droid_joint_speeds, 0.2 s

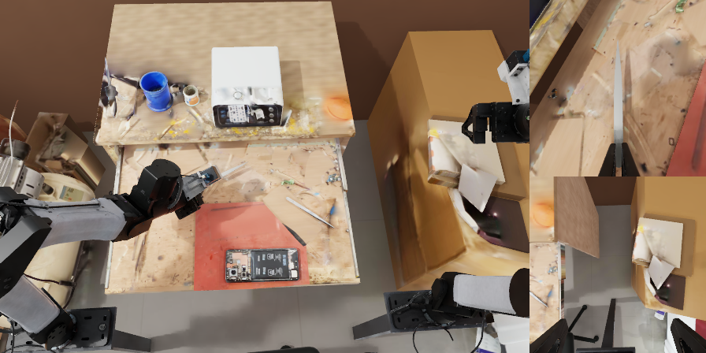R joints -13 78 98 -84 -5 -11, 277 -448 298, 44 -1 -90, -2 -100 0, 95. L joints -43 100 39 21 0 28, 307 109 37, 55 -53 -65, -83 -43 -36, 7. Camera -88 9 885, 44 -5 -90, -6 -100 3

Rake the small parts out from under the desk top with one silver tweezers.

[0.00, 0.00, 0.00, 0.00, 0.00, 0.00, 0.00, 0.12, -0.18, -0.16, -0.05, -0.08, -0.06, 1.00]
